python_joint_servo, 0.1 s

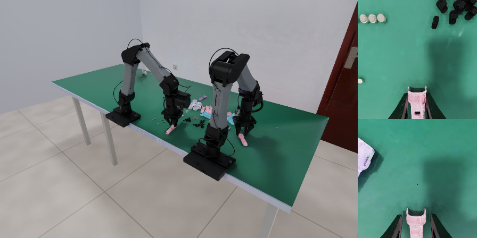R joints -6 92 46 -46 0 -49, 237 -334 19, -2 1 -100, 69 -72 -2, 39. L joints -79 109 67 -49 -8 -92, 81 -4 19, 13 4 -99, 22 -98 -1, 24. Camera -632 -665 618, 65 57 -50, 65 -76 -1
right.servo_j([-0.103, 1.597, 0.809, -0.803, -0.001, -0.864])
right.gripper.move(0.039)
left.servo_j([-1.384, 1.901, 1.170, -0.860, -0.136, -1.606])
left.gripper.move(0.024)

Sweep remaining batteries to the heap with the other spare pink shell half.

right.gripper.move(0.038)
left.servo_j([-1.392, 1.836, 1.096, -0.837, -0.131, -1.381])
left.gripper.move(0.014)
